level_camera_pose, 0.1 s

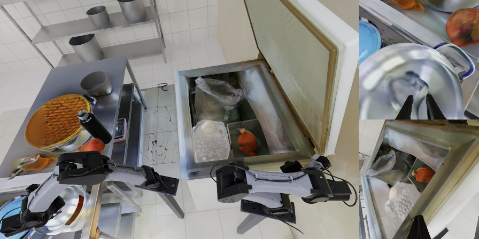R 340 765 301, 10 60 80, 54 64 -54, 0. L -675 790 197, -47 73 49, 74 2 67, 19. Camera 1243, -11 80 59, 99 14 0
R585691325510560580554564446000 L331698299453573549574502567019

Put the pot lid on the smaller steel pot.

R585691325510560580554564445000 L331699301453568557577499564000
